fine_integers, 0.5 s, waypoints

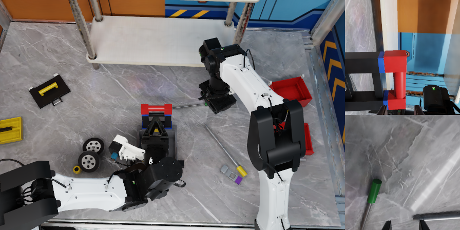R 391 -179 54, -2 -4 -100, -85 -52 4, 29. L 287 -6 149, 99 3 -14, 14 0 99, 28. Camera -43 -40 890, 43 -1 -90, 2 -100 2
39122,-17858,5438,27016,-15162,-55,2885,28714,-565,14934,12961,13317,11699,2752

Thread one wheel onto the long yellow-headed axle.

33541,-19634,9016,30863,-5084,-104,3040,28710,-566,14940,12959,13316,11698,2806
